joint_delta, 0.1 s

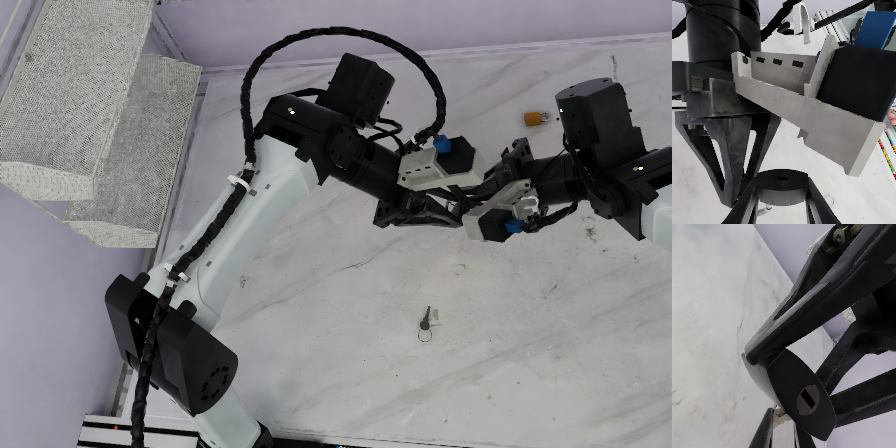R joints 25 98 74 -20 -51 -92, 340 1 206, 7 89 -44, 60 31 73, 14. L joints -26 104 101 -67 49 63, 302 13 242, -14 -77 -62, -99 16 3, 32. Camera 1 2 848, 41 23 -88, 10 -97 -21

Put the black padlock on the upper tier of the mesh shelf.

R500496500502504502486 L500500500499500500468
